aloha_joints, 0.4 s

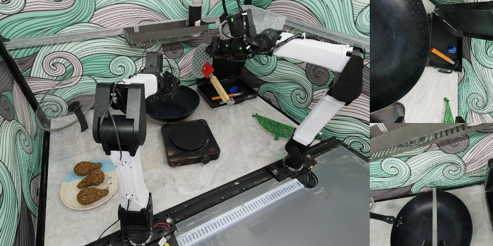R joints 32 80 83 -26 19 29, 394 -129 365, 91 18 -37, 5 -95 -32, 4. L joints -29 98 78 -16 19 -56, 407 12 224, 51 -67 -54, 3 -62 79, 41. Camera -291 292 665, 70 -32 -64, -42 -91 -1
[-0.511, 1.709, 1.363, -0.273, 0.331, -0.976, 0.45, 0.552, 1.399, 1.441, -0.457, 0.326, 0.507, 0.04]

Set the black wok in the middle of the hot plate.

[-0.414, 1.907, 1.626, -0.630, 0.302, -0.883, 0.44, 0.549, 1.389, 1.434, -0.450, 0.332, 0.507, 0.00]
